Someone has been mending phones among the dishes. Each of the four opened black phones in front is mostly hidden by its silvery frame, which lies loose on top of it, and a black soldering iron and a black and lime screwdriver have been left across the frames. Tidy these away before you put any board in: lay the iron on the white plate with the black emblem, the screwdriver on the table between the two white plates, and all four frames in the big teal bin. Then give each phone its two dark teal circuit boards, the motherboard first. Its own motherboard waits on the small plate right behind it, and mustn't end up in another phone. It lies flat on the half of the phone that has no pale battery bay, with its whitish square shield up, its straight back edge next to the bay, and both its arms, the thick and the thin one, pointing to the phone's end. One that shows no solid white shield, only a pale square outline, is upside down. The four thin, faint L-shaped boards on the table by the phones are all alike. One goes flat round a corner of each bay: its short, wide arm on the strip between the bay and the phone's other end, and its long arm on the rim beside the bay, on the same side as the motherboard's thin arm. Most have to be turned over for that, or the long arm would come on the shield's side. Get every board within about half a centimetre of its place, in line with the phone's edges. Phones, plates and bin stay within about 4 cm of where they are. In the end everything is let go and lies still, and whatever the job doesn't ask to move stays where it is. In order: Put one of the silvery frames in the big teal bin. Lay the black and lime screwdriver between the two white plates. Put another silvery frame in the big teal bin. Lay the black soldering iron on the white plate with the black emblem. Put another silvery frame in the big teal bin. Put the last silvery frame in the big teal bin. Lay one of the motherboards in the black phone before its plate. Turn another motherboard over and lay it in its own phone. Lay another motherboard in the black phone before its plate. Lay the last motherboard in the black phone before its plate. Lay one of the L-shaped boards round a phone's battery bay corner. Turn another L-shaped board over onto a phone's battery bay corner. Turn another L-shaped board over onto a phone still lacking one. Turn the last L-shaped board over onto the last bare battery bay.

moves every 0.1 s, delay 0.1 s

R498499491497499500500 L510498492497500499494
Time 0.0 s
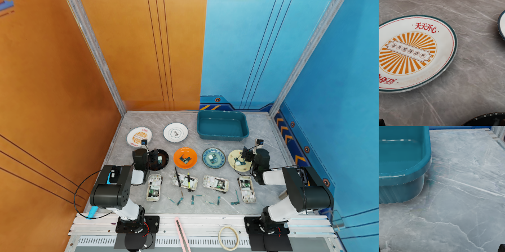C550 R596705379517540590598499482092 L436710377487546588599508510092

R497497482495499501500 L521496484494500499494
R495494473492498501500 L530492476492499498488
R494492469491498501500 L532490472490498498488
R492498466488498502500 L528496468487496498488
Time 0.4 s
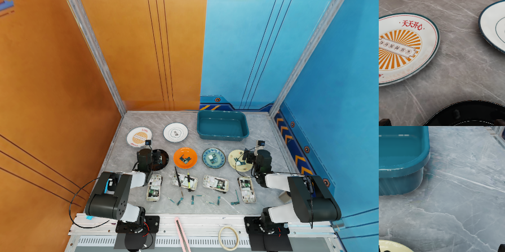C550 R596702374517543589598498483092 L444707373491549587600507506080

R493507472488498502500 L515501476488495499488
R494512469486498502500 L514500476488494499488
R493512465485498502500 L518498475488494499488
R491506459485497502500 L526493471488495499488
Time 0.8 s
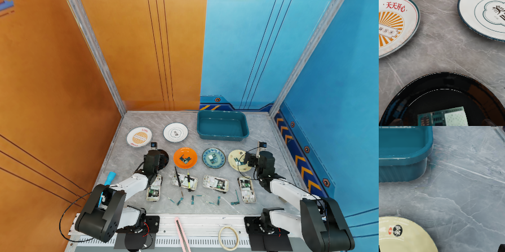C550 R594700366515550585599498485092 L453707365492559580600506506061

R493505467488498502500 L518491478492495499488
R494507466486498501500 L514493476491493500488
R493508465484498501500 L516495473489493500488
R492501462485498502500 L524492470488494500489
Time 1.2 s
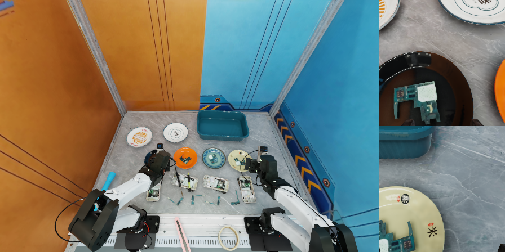C550 R592700356512559580599497487092 L463705358493567574600505505043

R494495472489499502500 L516491477491495500494
R495494471489499502500 L512494475491493501500
R494497467487499502500 L513497472489493502500
R492495462487498502500 L521495469488494501500
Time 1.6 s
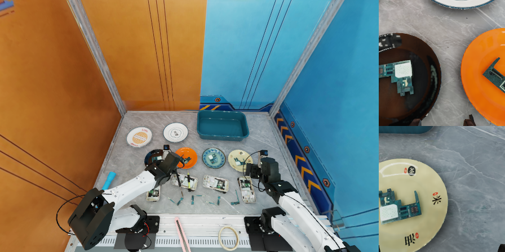C550 R590700347509567574599497490092 L472701351495573568600502505035

R494493470490499502500 L514495476491495501500
R496495468489499501500 L511496475490494502500
R496496465488500501500 L513496473489494503500
R495494460487499501500 L522494469488495503500
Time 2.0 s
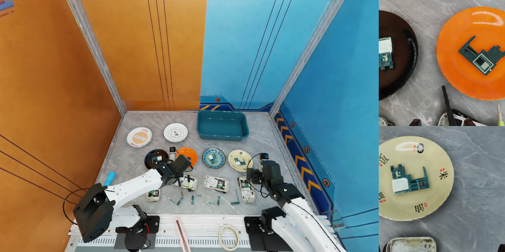C550 R588698338505574568600499494092 L481699344497579561600500505035

R498493468490500501500 L515495475491496502500
R501493468489502500500 L512497474490495502500
R500495464488501500500 L514497471488495503500
R498493461488500500500 L521495469487496502500
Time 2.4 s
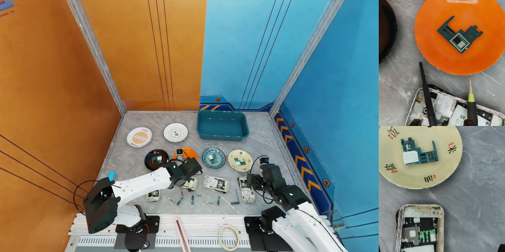C550 R585696329502580560600500497092 L490697337497584554600499506035

R502493468491502499500 L516496473489497502500
R505494471491503498500 L508498475490497503500
R506495474492504498500 L504499478490497504500
R506493477493503498500 L506498479491498504500
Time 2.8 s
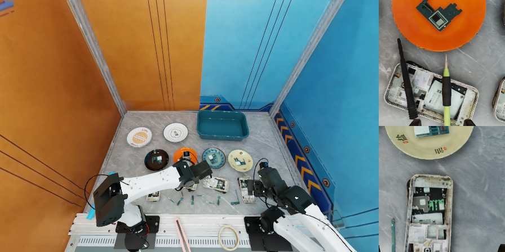C550 R583695320498586552600501501092 L499695331499588547600498507035

R506493480495504499500 L505498481492498504500
R507494483496504498500 L502499483493498504500
R506494486497503498500 L499500486494498504500
R507494489498503498500 L498500488495498504500
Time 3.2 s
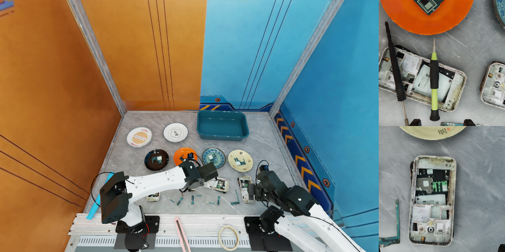C550 R582695314498589546600502501092 L504694327499591542600497508035

R507493490498504498500 L498499489495499504500
R506493491498503498500 L499499489495499505500
R506493491499502498500 L499499489495499505500
R507494493499503498500 L497500490496499505500
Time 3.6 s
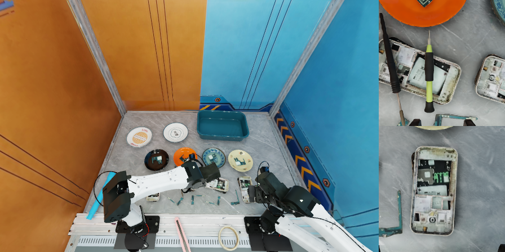C550 R581694312497590544600503501092 L506693325500592539600497509035

R507495495500503498500 L494500491497500505500
R507494497500503498500 L492500493498500505500
R507494499501502497500 L492500495498500505500
R506494499501502497500 L492500495498499505500
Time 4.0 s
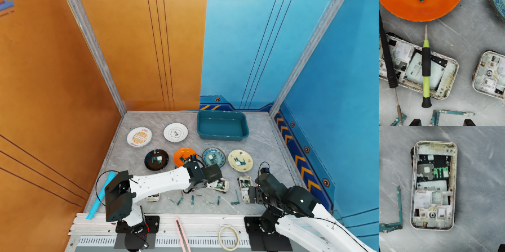C550 R582694310498590543600503500092 L507694324499593538600497509035

R506494499501501497500 L492500495498499505500
R505496499 L493500496498500504500
R505498500 L494500497499500503500
R503500500 L496500499
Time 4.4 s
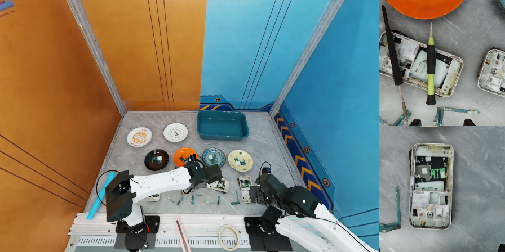C550 R582693310499590543600501499092 L506693323497593536600500509035

hold
hold
hold
hold
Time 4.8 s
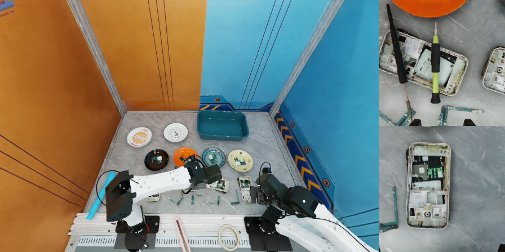C550 R583693310500590543600500499092 L505693322495593536600502509035

R498505505501500500500 L500505504
R496511509502501500500 L499510507
R493522518505501500500 L496520513
R491533525506501500500 L493531518
R491529524507501500500 L492529517
R488528528509501501500 L496531519
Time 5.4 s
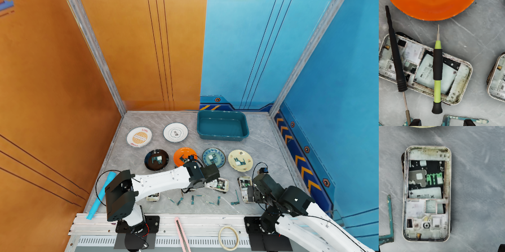C550 R583700314503589545600499496092 L503698325494593536599502511035

R486527530510500502500 L499531518501503498500
R487529529510501502500 L497533519501502498500
R489519523508500502500 L499525514
R490515519508500503500 L502521511501503498500
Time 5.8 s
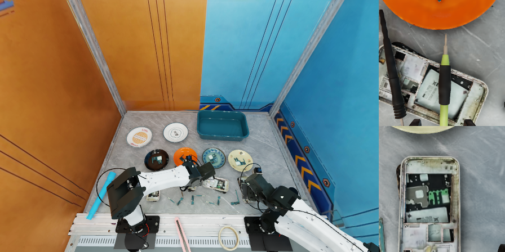C550 R580709320504587549600498495092 L500707330493593535599503511035

R492515515507500503500 L503519508501503497500
R495519511505500502500 L500521506
R497518508504500501500 L499520505
R497515508504500502500 L500516504
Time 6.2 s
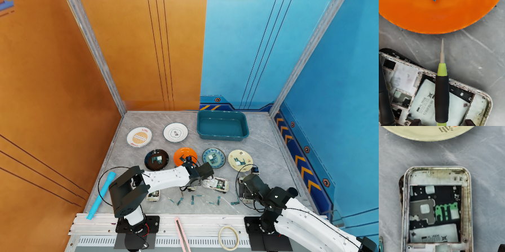C550 R579713323503585552600499495092 L501712331495593536600501510035

R497513507503500502500 L500514504
R498512506503500501500 L498514504
R497512505 L497514504
R498513504 L497514504
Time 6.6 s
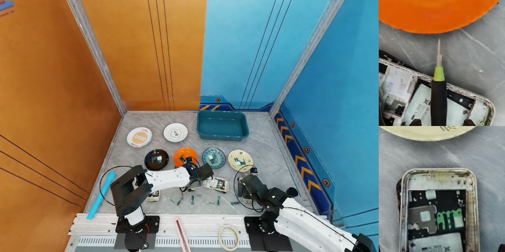C550 R578716324503584554600500494092 L501715332496593536600501509035

R498511503 L498512503
R499508503 L498510502
R499506503 L497507502
R499505502 L496506502
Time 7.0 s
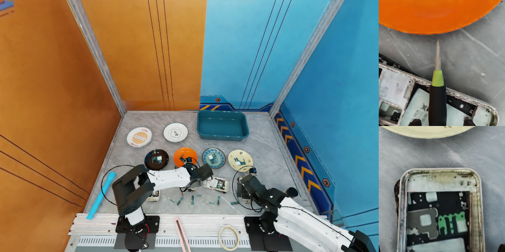C550 R578718325503584554600500494092 L502717332496593536600500509035

R500506500 L496506501
R500506500 L496506501
R501506500 L497505501
R501504500 L499503501
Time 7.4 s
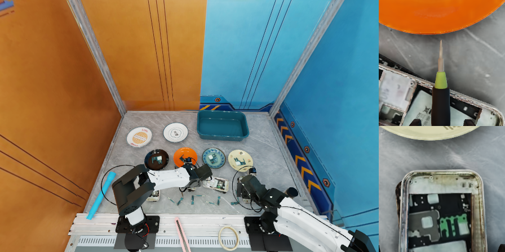C550 R578719325503584555600500494092 L501718332496593536600501509035

hold
hold
hold
hold
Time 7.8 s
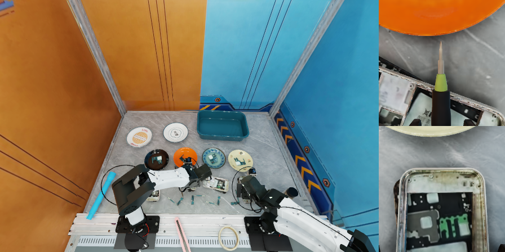C550 R578719325503583555600500495092 L501719333497593536600500508035

hold
hold
hold
R500501499500500500470 L500500500500500501473
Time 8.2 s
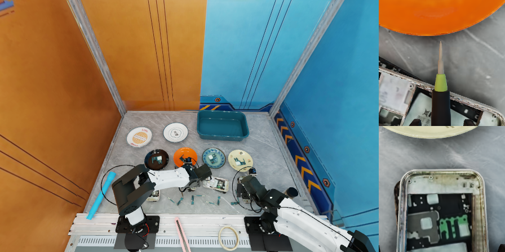C550 R578719325503583555600501495092 L501719333497593536600500508035

R500501499500500500470 L500500500500500501473
R500500499500500500484 L500499500500500501487
R499500500500500500493 L500499500500500500495
R500500500500500500493
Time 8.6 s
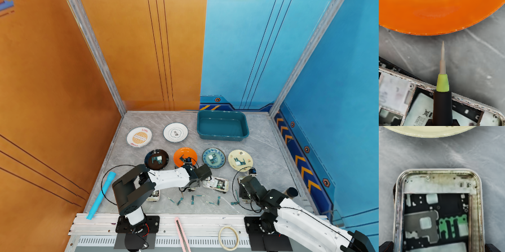C550 R578719325503583556600501494069 L501719333497593536600500508013

R500500500500500500493
R500500500500500500504 L500499500500500500504
hold
R500500500500500500490
hold
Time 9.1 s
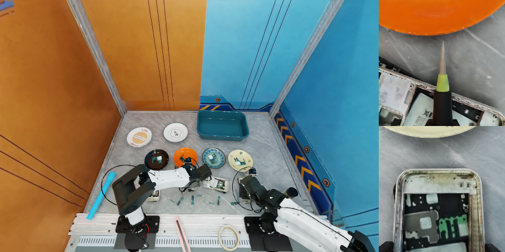C550 R578719325503583556600501494069 L501719333497593536600500508013

R500492500500500500504 L500494500
R500484500 L500489500
R497466508 L499476501
R493449517 L500463504
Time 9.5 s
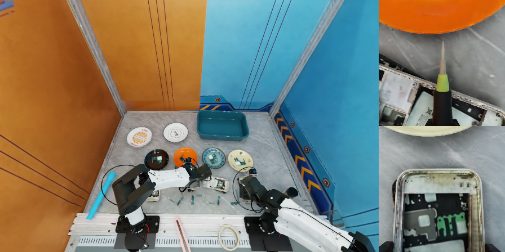C550 R578718325503583555600500494069 L500718332495593535600502508013

R488454528 L495463512
R486470532500499499500 L488469519501499498500
R485485534498498499500 L481478522
R485488526500497501500 L487485515
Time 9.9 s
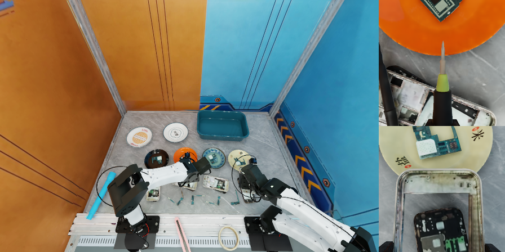C550 R576706333506583556600498492069 L498711337494593535599502511013

R481481533504497504500 L490487516
R478477538505496505500 L491488520502503497500
R476476545505497505500 L487488527502502496500
R479480536504497505500 L493488523503501496500
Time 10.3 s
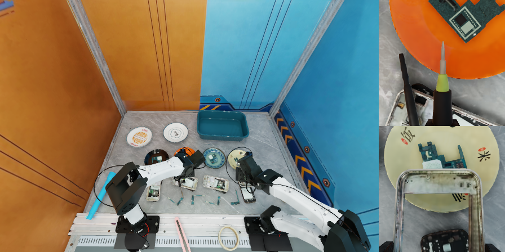C550 R573704342508583555600496492069 L491710342491594533599505512013

R479481535504496505500 L496488524504502495500
R478479537504497504500 L496488526505503495500
R476478545504497504500 L493489532505502494500
R480482535504497504500 L496489527505502495500
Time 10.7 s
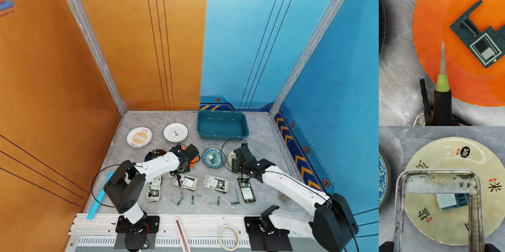C550 R569701352508583555600496492069 L486710348491594532599505513013

R482483535504497504500 L497490528505503495500
R481483536503497504500 L497492529504503496500
R477481545503498503500 L493493534504502496500
R480483535504498504500 L496494528504502496500
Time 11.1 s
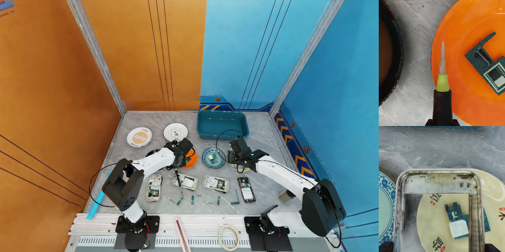C550 R565697363507582557600496492069 L481709355492594532599504514013

R481485534504497504500 L496494528504503497500
R482486536503498503500 L496494530504503497500
R479485546503498503500 L492494536504502496500
R482487535503498503500 L494494529505501496500
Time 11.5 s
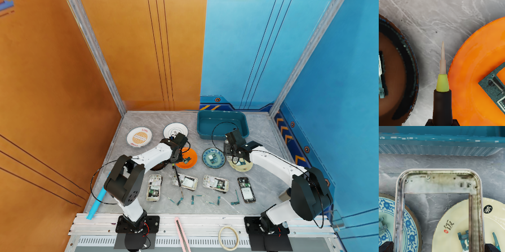C550 R560695374507581559600497492069 L476710362492595531599504514013

R484489533502497503500 L495494529505502497500
R483489535502497503500 L495493531505503497500
R479489545502498503500 L492493537505502497500
R483493532501498502500 L493493530505501497500
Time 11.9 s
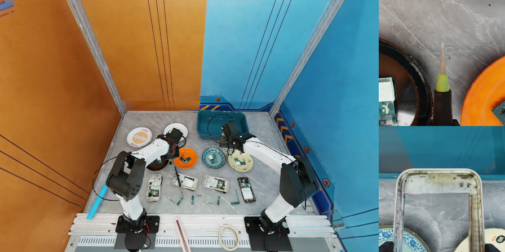C550 R556692385506579561600498492069 L471710369492595531599503515013

R484495530501498502500 L493493530505502497500
R484496532 L493493531505502497500
R481494542502498502500 L490494537505502497500
R486495531 L492494530505501497500
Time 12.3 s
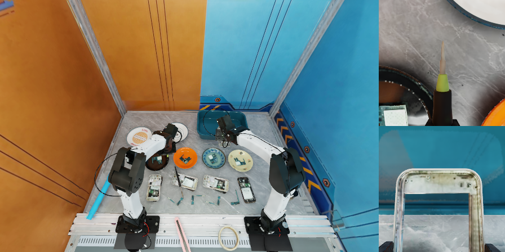C550 R551692396506578562600499492069 L466711376492595531599503516013

R487497529 L493493530505502497500
R486497533 L493493531505502498500
R482495543501498501500 L489493537505502498500
R487499530 L491494529505501498500
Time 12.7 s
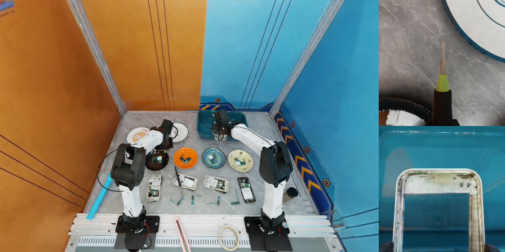C550 R547691407506577564600499492069 L462711383493595531599502517013

R488501527 L490494527504502498500
R487500530499498500500 L490494529504502498500
R483497541 L487493536504501498500
R489501528 L490494527504501498500
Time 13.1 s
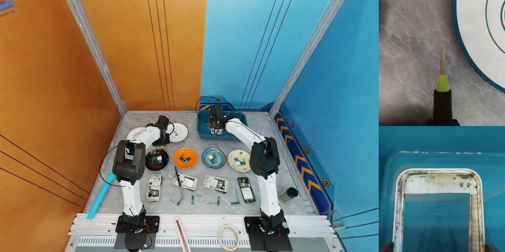C550 R542691418505576565600500493069 L457711391493594532598501518013

R492512523497498500500 L489495526503501499500
R492520522496498500500 L489495527502502499500
R489521529497498501500 L486495534503501499500
R492533519494498501500 L484500533503501499500
